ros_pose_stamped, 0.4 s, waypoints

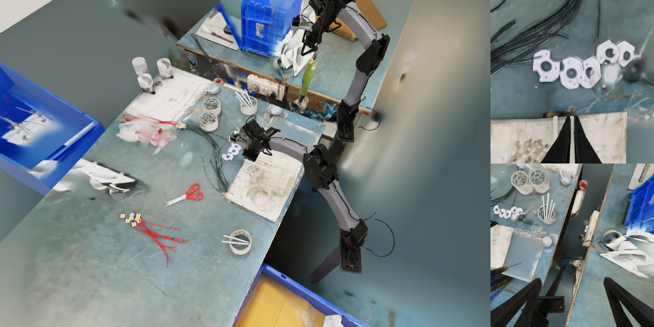R 268 -476 305, 45 1 -89, -3 -100 -2, 92. L 463 -40 31, 38 -23 -90, -30 -95 12, 5. Camera 364 702 1161, 8 -52 -85, -99 -15 0
right_pose: {position: {x: 0.2684, y: -0.4757, z: 0.3046}, orientation: {x: -0.972, y: 0.016, z: -0.234, w: 0.007}}
right_gripper: {position: 0.0920}
left_pose: {position: {x: 0.4631, y: -0.0397, z: 0.0314}, orientation: {x: 0.964, y: -0.135, z: 0.209, w: 0.091}}
left_gripper: {position: 0.0054}

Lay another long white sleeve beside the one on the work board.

right_pose: {position: {x: 0.2683, y: -0.4755, z: 0.3048}, orientation: {x: -0.972, y: 0.016, z: -0.234, w: 0.007}}
left_pose: {position: {x: 0.4579, y: -0.0333, z: 0.0229}, orientation: {x: 0.967, y: -0.135, z: 0.198, w: 0.084}}
left_gripper: {position: 0.0002}
